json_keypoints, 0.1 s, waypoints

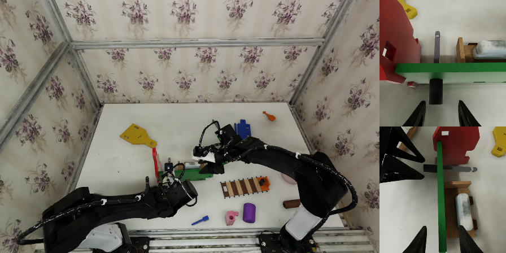R 270 0 110, 1 70 -71, 100 0 2, 41. L 216 128 65, 73 3 -68, 4 -100 0, 42. Camera -149 59 875, 64 -2 -77, -2 -100 0
{"right": {"points": [268.7, -84.1, 195.3, 240.1, 0.0, 109.1, 300.7, 0.0, 110.3]}, "left": {"points": [128.3, 123.9, 146.8, 217.6, 97.2, 65.1, 214.8, 158.9, 65.3]}}

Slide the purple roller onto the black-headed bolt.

{"right": {"points": [233.6, -91.2, 217.2, 204.5, -1.8, 132.3, 284.4, -17.3, 127.6]}, "left": {"points": [108.3, 125.1, 148.2, 202.4, 103.1, 70.7, 198.5, 164.2, 72.9]}}
